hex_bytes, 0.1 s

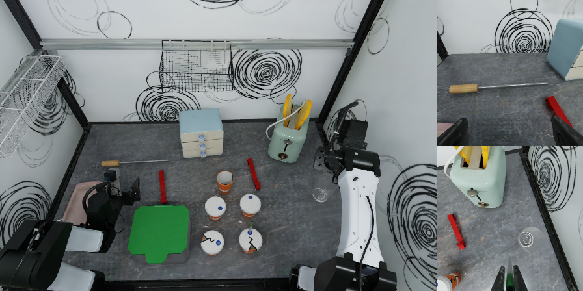R 340 630 457, 15 80 59, 97 0 -25, 7. L -335 789 478, 3 21 98, 100 -1 -3, 90. Camera 895, 1 77 63, 100 -1 0

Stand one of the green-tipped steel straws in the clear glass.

82986582C7C9806830FFF800800800800800800000
